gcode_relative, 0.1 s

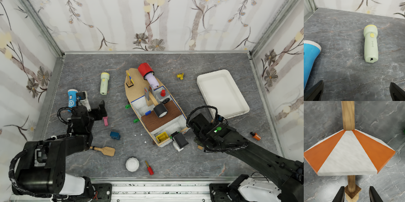R 206 -206 44, 23 -16 -96, -51 -86 2, 35. L 385 323 62, 89 5 -46, 9 -99 6, 101. Camera 2 36 858, 45 0 -89, 0 -100 0

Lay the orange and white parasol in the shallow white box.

T1 G91 G1 X0.4 Y-1.0 Z-2.9 A0.0 B0.0 C0.0 S35.1
